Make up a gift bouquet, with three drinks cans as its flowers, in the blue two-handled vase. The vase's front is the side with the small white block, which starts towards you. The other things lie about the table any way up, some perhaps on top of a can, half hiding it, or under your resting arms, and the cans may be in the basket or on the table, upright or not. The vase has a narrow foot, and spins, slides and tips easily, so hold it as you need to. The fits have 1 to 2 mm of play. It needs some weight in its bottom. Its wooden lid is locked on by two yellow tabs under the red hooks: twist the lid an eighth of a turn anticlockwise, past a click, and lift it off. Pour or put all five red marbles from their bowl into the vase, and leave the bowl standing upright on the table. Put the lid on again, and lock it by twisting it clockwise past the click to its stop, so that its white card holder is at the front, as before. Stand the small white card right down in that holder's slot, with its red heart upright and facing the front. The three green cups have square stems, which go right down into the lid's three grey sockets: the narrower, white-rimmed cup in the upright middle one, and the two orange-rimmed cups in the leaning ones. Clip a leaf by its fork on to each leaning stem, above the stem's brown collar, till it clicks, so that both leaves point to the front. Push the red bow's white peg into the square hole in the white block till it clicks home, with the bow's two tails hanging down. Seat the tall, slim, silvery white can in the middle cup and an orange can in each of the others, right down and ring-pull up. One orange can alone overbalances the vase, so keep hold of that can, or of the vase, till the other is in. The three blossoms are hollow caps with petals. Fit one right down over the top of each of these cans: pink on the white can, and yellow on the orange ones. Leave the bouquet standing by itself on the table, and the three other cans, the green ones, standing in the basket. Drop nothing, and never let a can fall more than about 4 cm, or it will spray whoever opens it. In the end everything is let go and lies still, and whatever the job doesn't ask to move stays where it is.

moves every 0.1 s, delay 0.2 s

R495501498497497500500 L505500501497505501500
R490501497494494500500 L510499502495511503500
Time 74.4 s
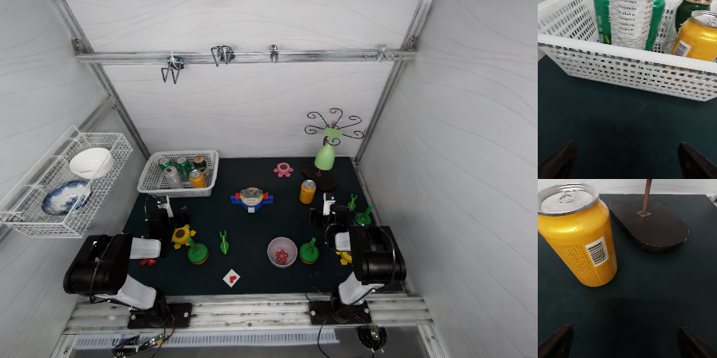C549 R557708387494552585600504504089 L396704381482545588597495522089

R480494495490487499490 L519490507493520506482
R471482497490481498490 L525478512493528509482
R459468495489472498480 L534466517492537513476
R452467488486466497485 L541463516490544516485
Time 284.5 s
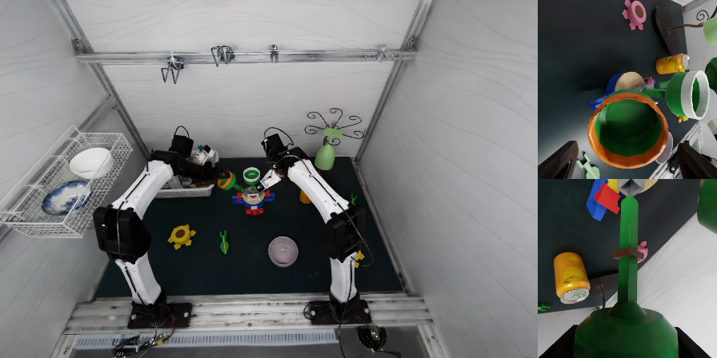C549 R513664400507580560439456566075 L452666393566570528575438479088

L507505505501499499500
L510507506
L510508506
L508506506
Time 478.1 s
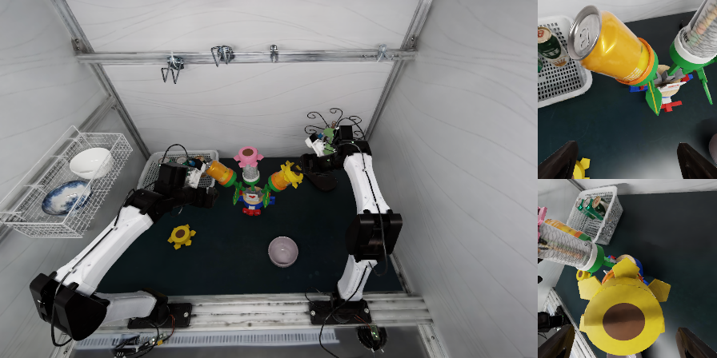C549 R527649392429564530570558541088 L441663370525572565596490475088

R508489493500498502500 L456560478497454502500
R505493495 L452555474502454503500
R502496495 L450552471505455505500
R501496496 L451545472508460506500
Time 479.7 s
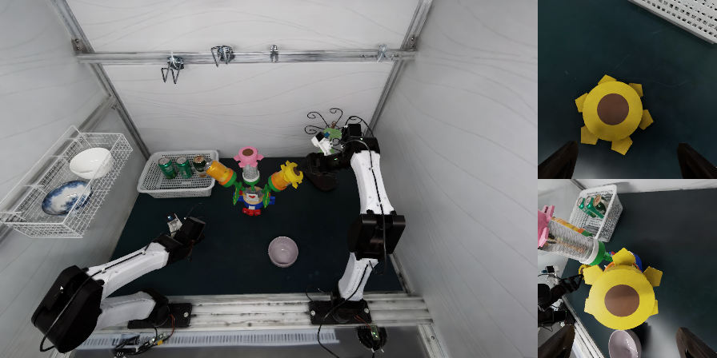C549 R531647390429564529570559540088 L414705352466572561584493554088

R499495498 L488508493497498507500
R499496499 L490506494497498505500
R500498499 L493503496498498504500
L496501498
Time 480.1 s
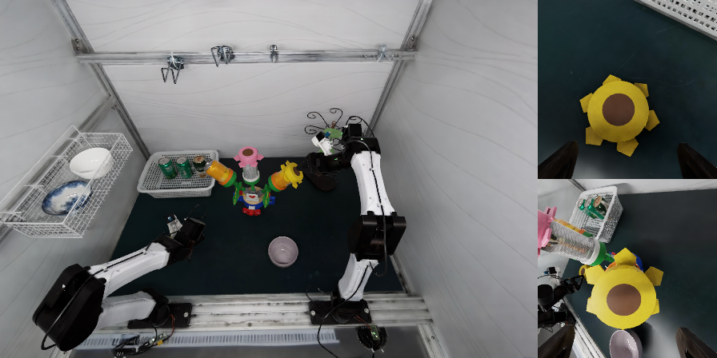C549 R531646390429564530570559541088 L412707351463572559583497555088

L497501498
L499501498
hold
hold
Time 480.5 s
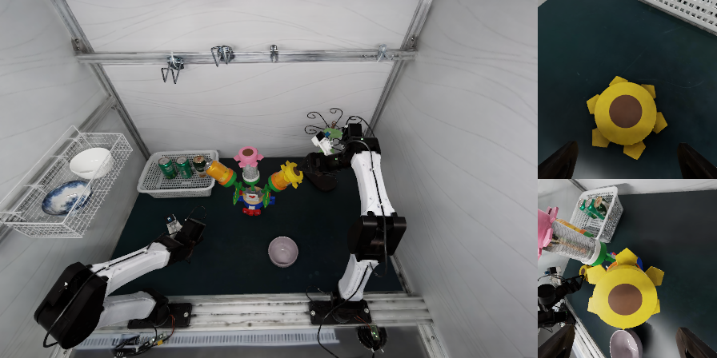C549 R530646390429564530570559541088 L411707351461571558583500556088

hold
hold
hold
hold
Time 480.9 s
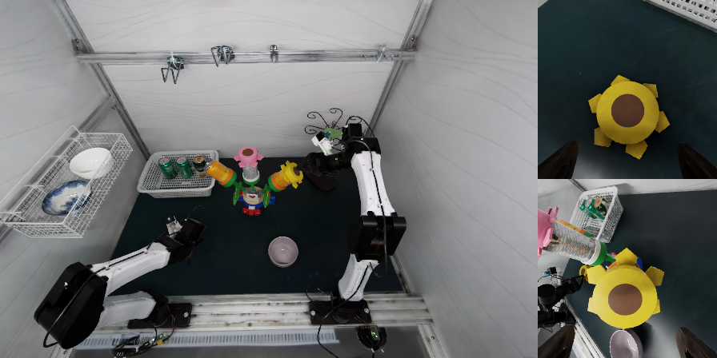C549 R530646390429564530570559541088 L411707351460572558583501556088

L501500504501501499500
L501502507502501498500
L498505511
L496509513
L496512512
L498513511500502498500
L501509509500503498500
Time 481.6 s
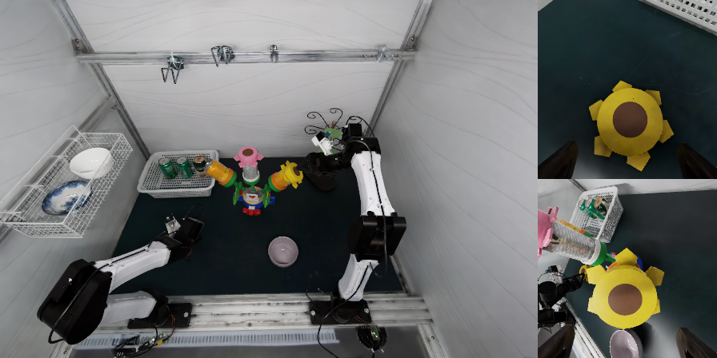C549 R530646390429564530570559541088 L408709353458571557581501558088

L502506506500503497500
L503504504501503497500
L504503503501502497500
L504502502501502497500
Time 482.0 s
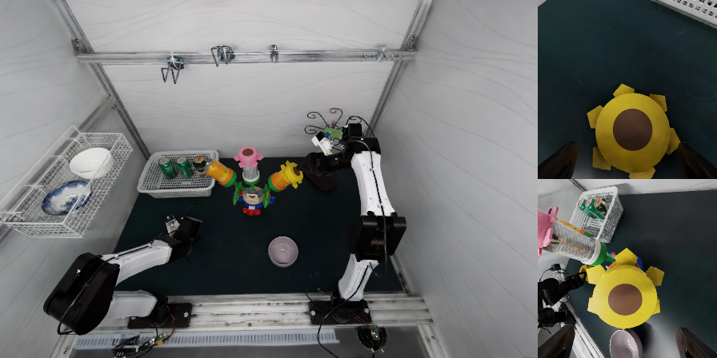C549 R530646390429564530570559541088 L407711354458571557581502558088

L504502503501502497500
L504503503500502497500
L503503503
L502503505501502498500
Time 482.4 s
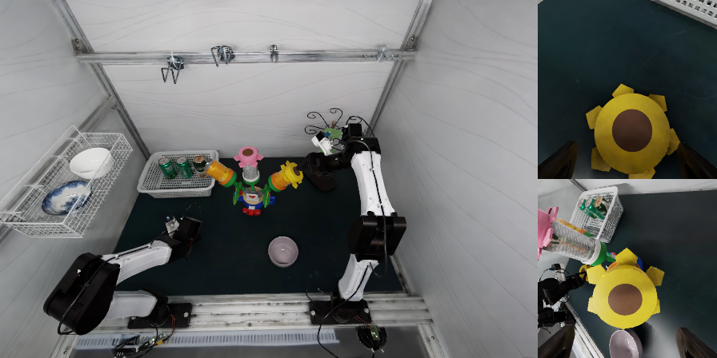C549 R530646390429564530570559541088 L407712355459571557582500557088

L501504507
L499507510
L498508511
L499507509
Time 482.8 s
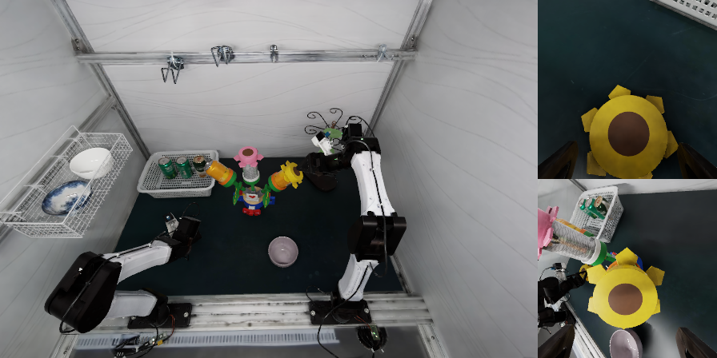C549 R530646390429564529570559541088 L407713356460571558582500557088

L500505508
L500505507
L498506507
L499506505
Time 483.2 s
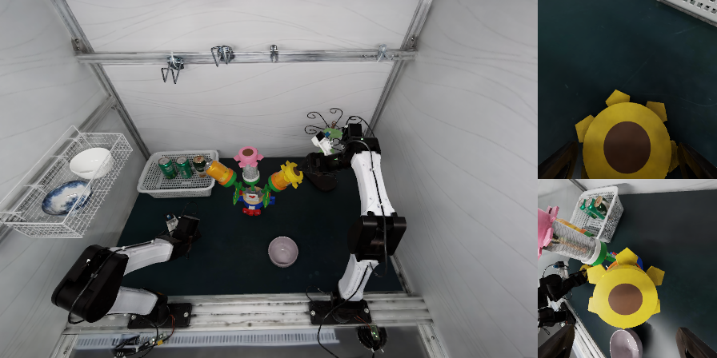C549 R530646390429564529570559541088 L406715358460571558582500557088

L499506504
L499506503500501500500
L499505503
L500503502
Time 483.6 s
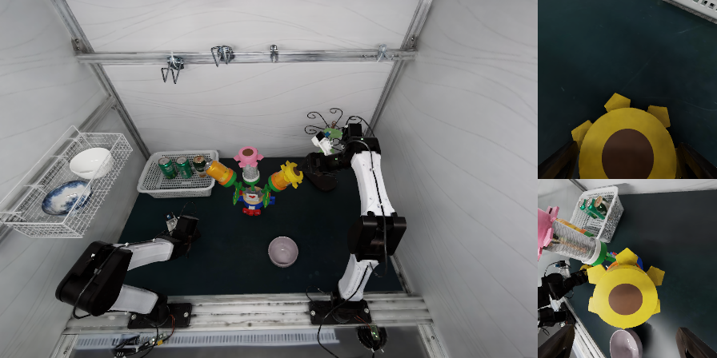C549 R530646390429564530570559541088 L405717359460572558582500557088

L501501502
hold
hold
hold
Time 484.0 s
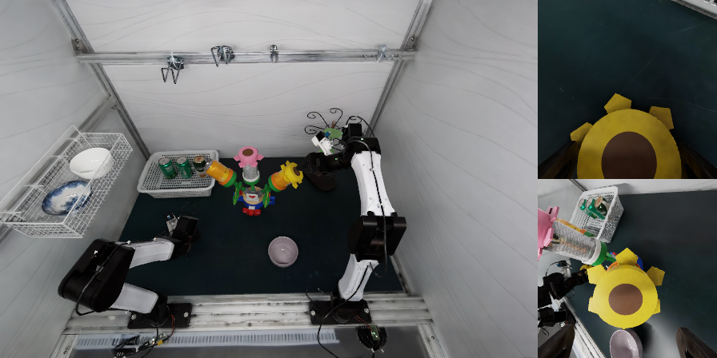C549 R530646390429564530570559541088 L404718359460572557582500557088

L500501501500500499460
L500501500500500499460
L500501500500500500460
L501501499500500500460
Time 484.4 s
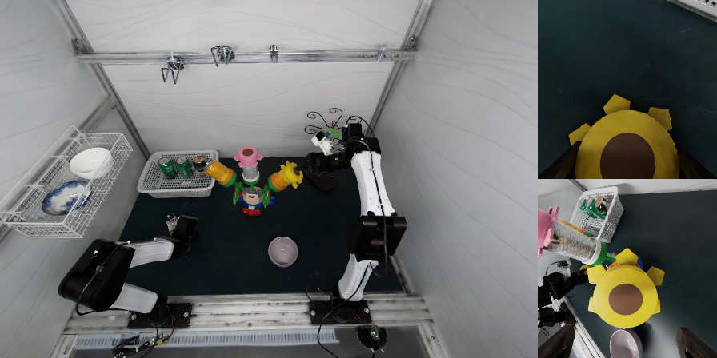C549 R530646390429564530570559541088 L404717359461571558582500557075

L500501499500500500460
hold
hold
hold
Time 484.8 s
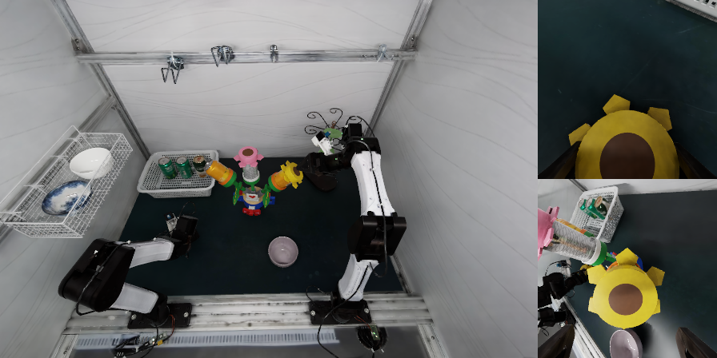C549 R530646390429564530570559541088 L404718360461571558583500556075

hold
R500499499502501497500 L501495500
R500497498503502494500 L502489501
R496492492507503489500 L503481503499501497490
R492487486510504485500 L504474505499502496490
R483482477514505483500 L506461512502503491490
R479480474516506483500 L507454517504504488490
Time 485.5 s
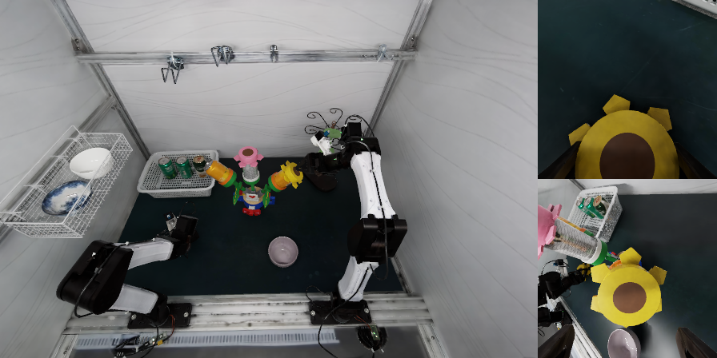C549 R528643387433567533573552545088 L405715359462573557583499556075

R470483474516506487500 L509451522506507484490
R465486477515506492500 L511451525506510481490
R456495484514505498500 L514444528508513478490
R450500489514503502500 L517434531510515477490
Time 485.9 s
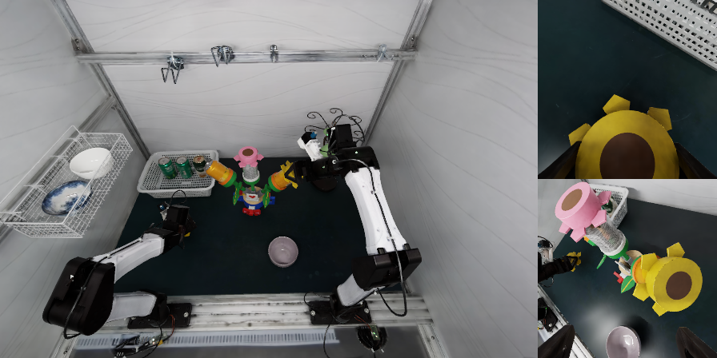C549 R516635372439568542576534555088 L406702366475574563583483553075

R444505498515501505500 L521423533513518476490
R439505504516499508500 L524418533515521477490
R437508512518498509500 L527418530515524478490
R435509516520497510500 L529420528514527480490
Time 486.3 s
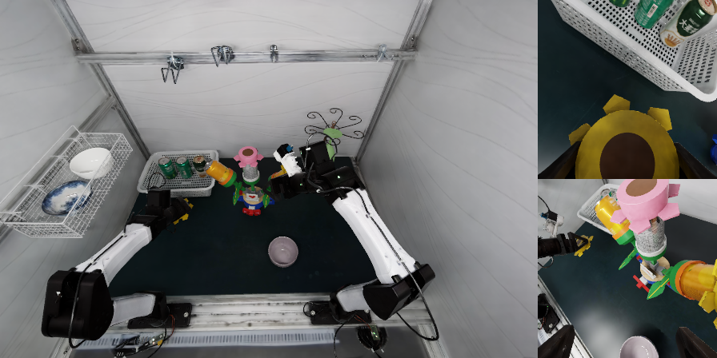C549 R497638362435562543570529565088 L408683377499569572581458541075

R436510520523497509500 L533425528514530483490
R436511524524497508500 L536430527513533485490
R438518528525498506500 L541437526514536488490
R442522529526498505500 L544439526516538490490
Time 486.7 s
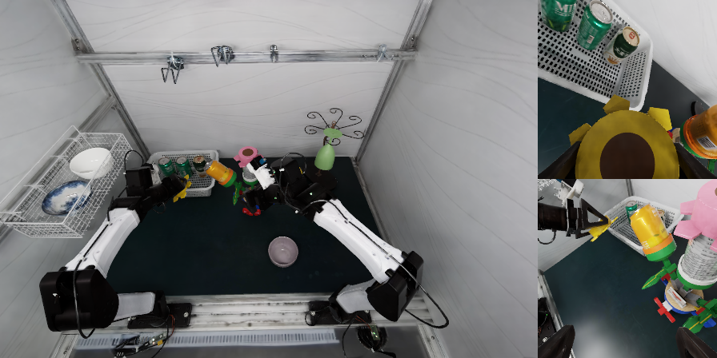C549 R476644360426551543560522577088 L414662388527557578578440516075

R452522527524499504500 L545449524517537494490
R460519524522500503500 L545456521518535496490
R472513520517502502500 L542468515516529498490
R480512515513502502500 L540476511515524500490
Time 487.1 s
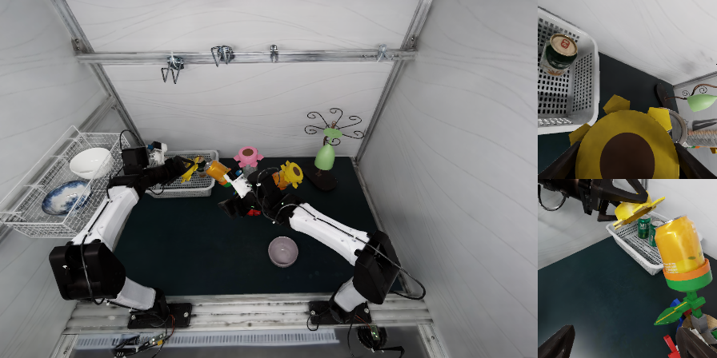C549 R460655364422543545553509584088 L424651399555545570573433485075

R489508512509503502500 L535483505513517500490
R494507510506504501500 L529485503512511500490
R497507509504504501500 L520485501510507500490
R498507508503504500500 L515489499508505500490
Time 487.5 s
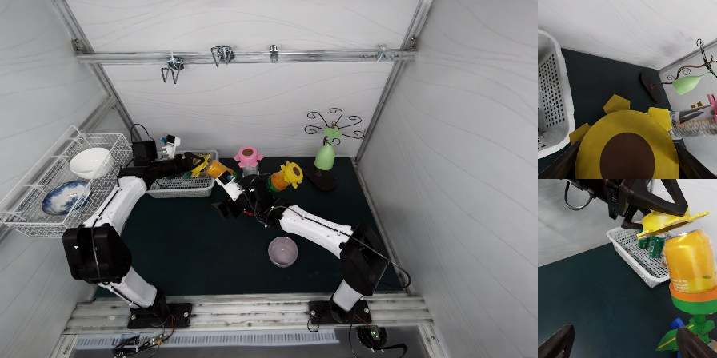C549 R455656366421538547552502586088 L433651402567541562569434470075

R498509508502504500500 L510490499506504499490
R498510508502504500500 L508489499506504499490
R499510506501504500500 L507486500507503500490
R500507504 L507485500507503500490
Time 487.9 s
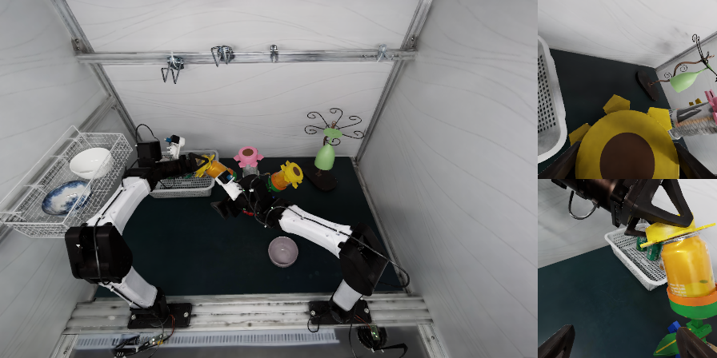C549 R455656367421537549553500585088 L435652402568540562568434468075

R500500502 L507486499506503499490
R500497501 L506486499506503499490
R500498500 L505487499505503500490
L504489498504502500490
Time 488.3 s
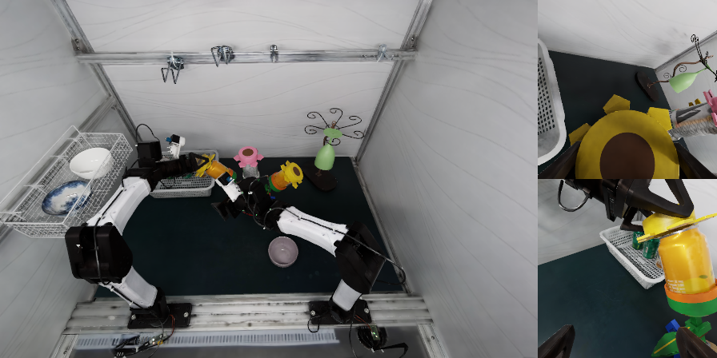C549 R455658368422537551555499583088 L436651402568539562568435466075

L503491498503502500490
L501492499
L500492499
L499493499
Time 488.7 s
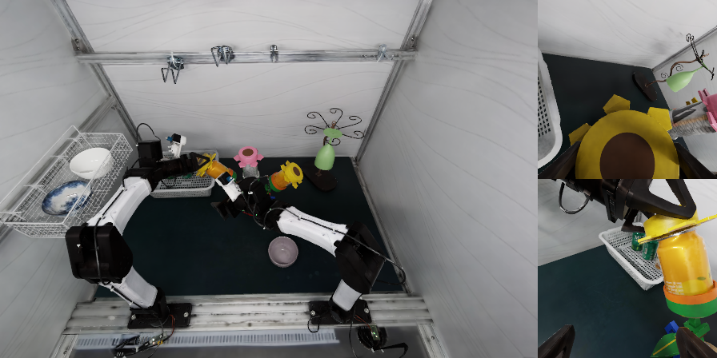C549 R455658369422536552555499583088 L437650402570537561567435463075

L499493500
L499494500
L499494500
L499496499
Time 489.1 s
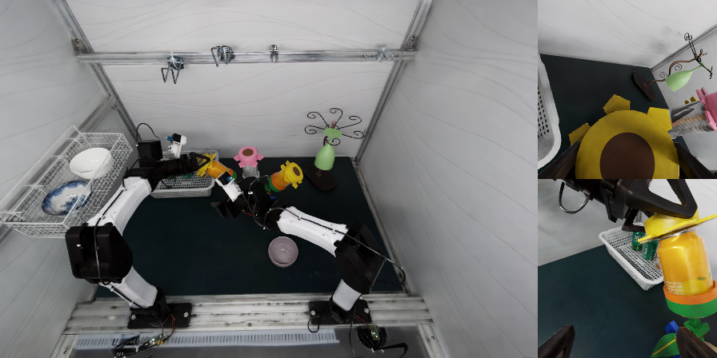C549 R455658369422536552555499583088 L437649402570537561567436462075

hold
hold
hold
L500502500
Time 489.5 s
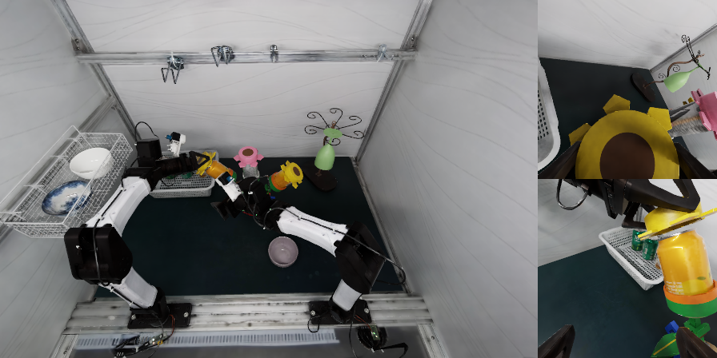C549 R455658369422536552555500583088 L437648402570536562567436462075

L500502500
L500502500
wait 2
L500502500
L501503500
L502505500
L502506500
L503506500
L503506500
L502506500
L501506500
L501506500
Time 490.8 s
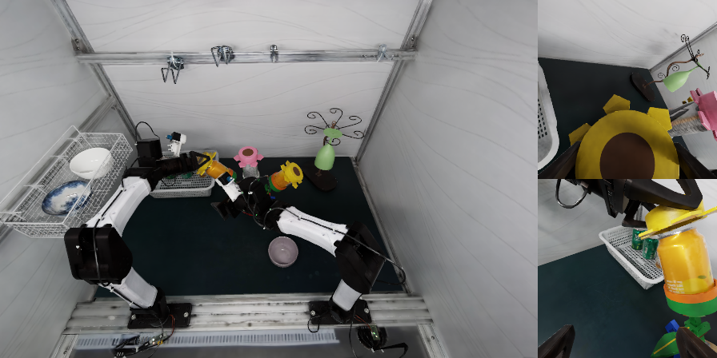C549 R455658368423537552555500583088 L438648402570536561566436461075

L501506500
L500504500
hold
L499500501
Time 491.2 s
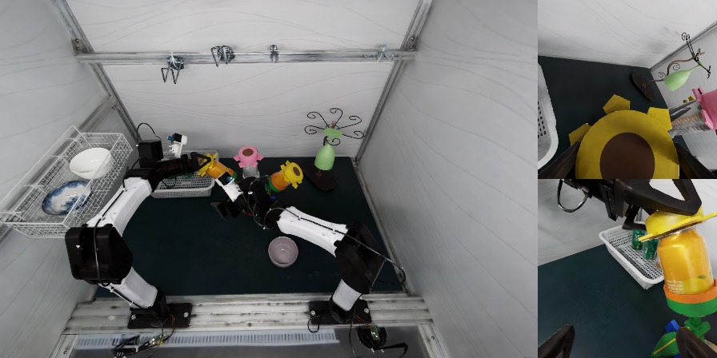C549 R455658368423537552555500583088 L438649401571536561566436462075

L501502500
L502504500
L504505500
L505505500
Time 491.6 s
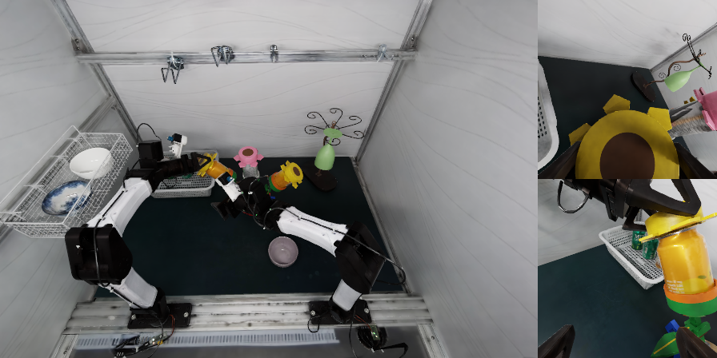C549 R455658368423537552555500583088 L438650402570536562567436462075

L505506500
L505506500
L505506500
L506505501
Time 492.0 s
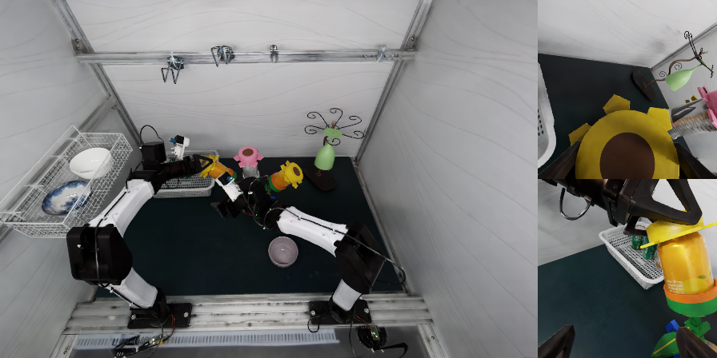C549 R455658368423537552555500583088 L440652401570537561567436462075

L505505501
L504505500
L504505500
L504505500
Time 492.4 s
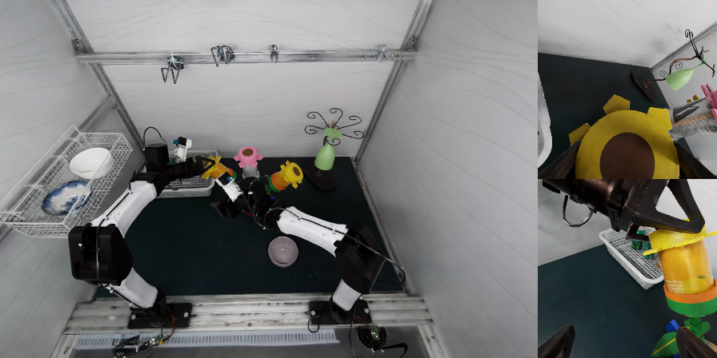C549 R455658368423537552555500583088 L441653401570536562567436462075

L503505500
L502504500
L502503500
L501503500
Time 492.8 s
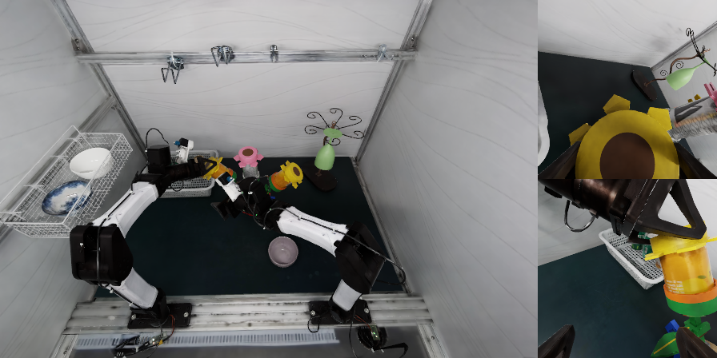C549 R455658368423537552555500583088 L442654401570536562567436462075

L501503500
L501503499
L501503499
L501503499
L501503500
L501503499
L501503499
L501503499
L501503500
L501503499
L501502499
L501503499
L501503500
L501502500
L501502500
L501502500
L501502500
L501502500
L500502500
L500500500
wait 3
L500500500500500500514
L500500500500500500514
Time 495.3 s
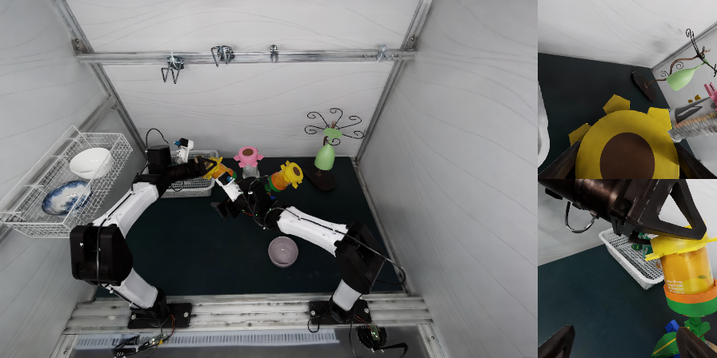C549 R455658368423537552555500583088 L442654402570536562567436462075

L500500500500500500513
L497498502
L497498502
L498498502
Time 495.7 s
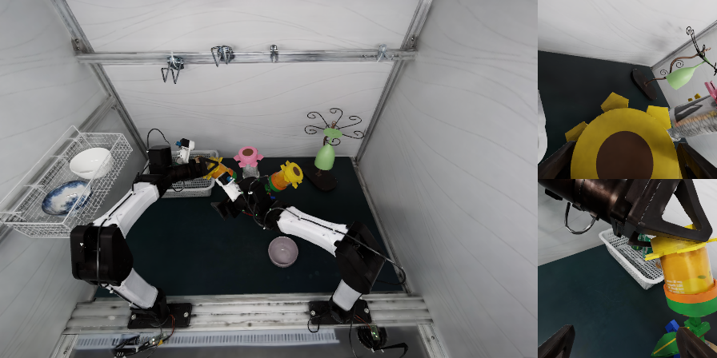C549 R455658368423537552555500583088 L443655401570537561567436462087

R507502498499500497500 L493497499
R514505497498501495500 L489496496501501501500
R529506493497502491500 L486495490
R542507491496503487500 L484493485
R559507487494505484500 L481487481
R571507484493506482500 L479483477503502500500
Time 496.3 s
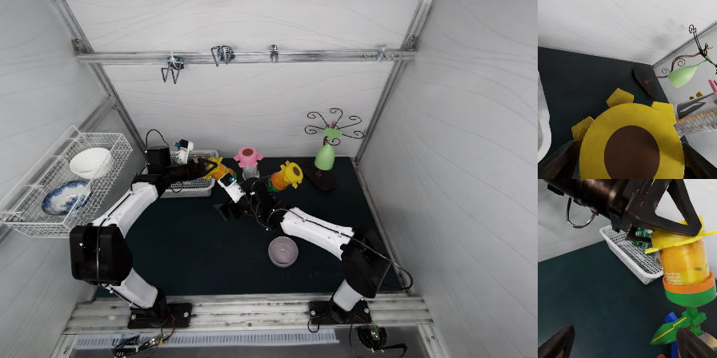C549 R461658365425541551556499583088 L441656400570538560567435464087

R579510479490507481500 L476485479504499502500
R582513475488509480500 L475490483504496505500
R583515472485512481500 L473496485504493509500
R584517470483514482500 L470498487504490513500
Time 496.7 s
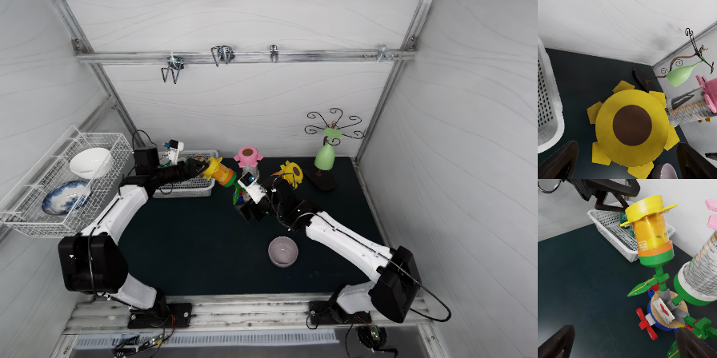C549 R483653360434551555562496578088 L434651395568538563568437464087

R584516471483519485500 L463501487505483519500
R584511473483523488500 L459501486506479523500
R574506477485524492500 L449502479507475528500
R564500482487525495500 L439502475507472532500
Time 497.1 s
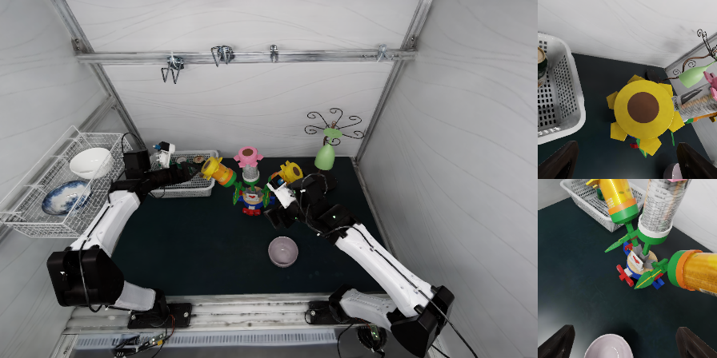C549 R509652353451564559574496567088 L426651390555544571580448470087

R545498489491520497500 L434503470506470534500
R532497494494515499500 L431503467504470535500
R519500498496510499500 L439503469503474531500
R511500500497506499500 L446503472501477526500
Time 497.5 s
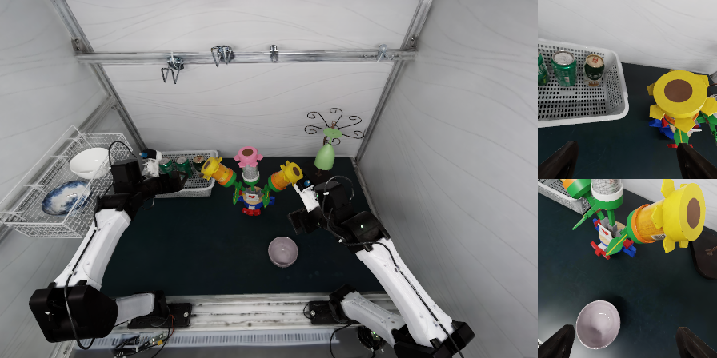C549 R525651349465570563586498550088 L411650380522550584596475490087

R505498501498504499500 L460503479500483519500
R504498502498503499500 L470503485500487514500
R503497503 L480502491500492509500
R503497503 L485502494500494506500
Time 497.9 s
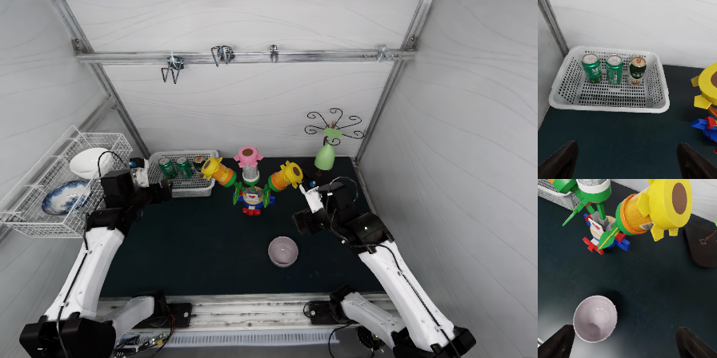C549 R527651348468571562588499547088 L401650373498551586600494505087

R502498503 L489500497501496504500
R502501502 L491500497501496503500
R501501501 L491500498501497503500
R501501501 L492499498501497503500
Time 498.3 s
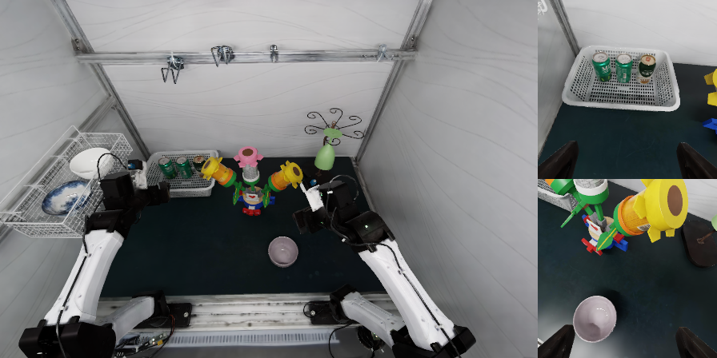C549 R528650349469572562589499546088 L399651372495552585600497508087

L493498498502498502500
L496498499
L498498501
L500496503
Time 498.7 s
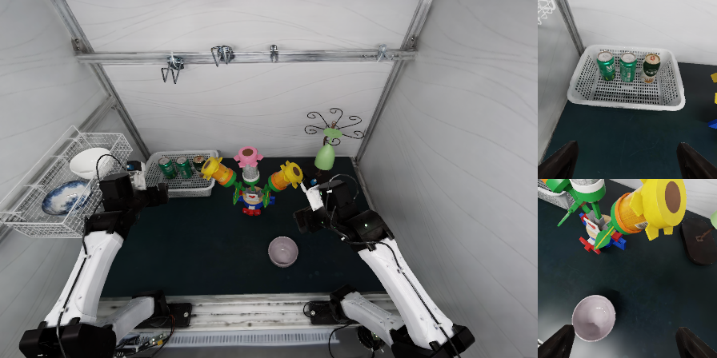C549 R528651349470572562589499545088 L397651371492552585599499510087

L500496503
L500497502
L501498502
hold
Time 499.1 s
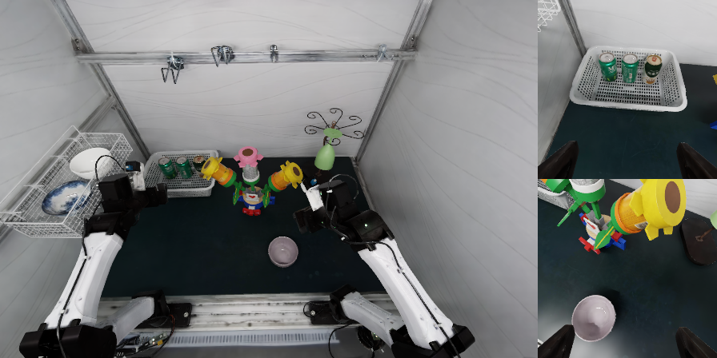C549 R528651349470572562589499545088 L397651371491551586599500510087

hold
hold
hold
hold
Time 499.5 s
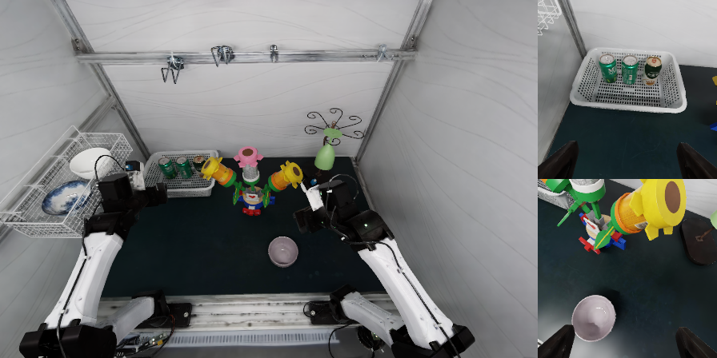C549 R528651349470572562589499545088 L397650371491550586599500510087

hold
hold
hold
hold
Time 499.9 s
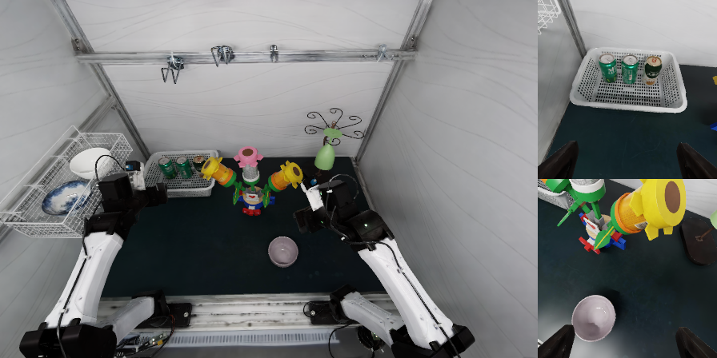C549 R528651349470572562589499545088 L397651372491551586599500510087

hold
hold
hold
hold
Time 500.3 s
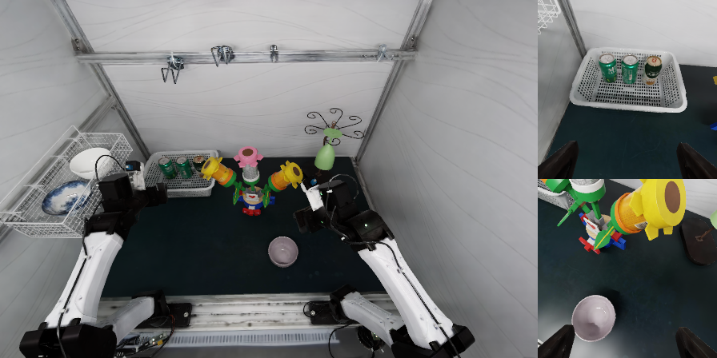C549 R528651349470572562589499545088 L397651372491551586599500510087

hold
hold
hold
hold
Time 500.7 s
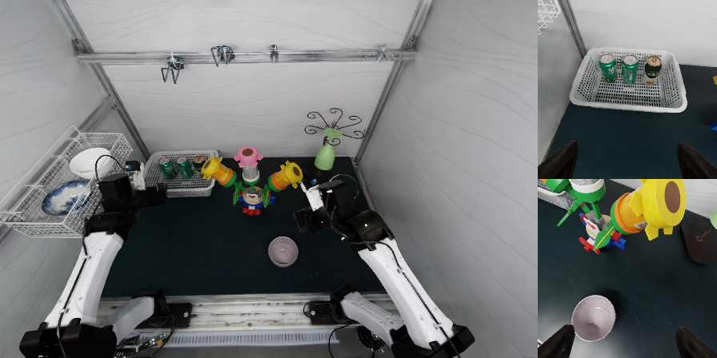C549 R528651349470572562589499545088 L397651372491551586599500510087

done
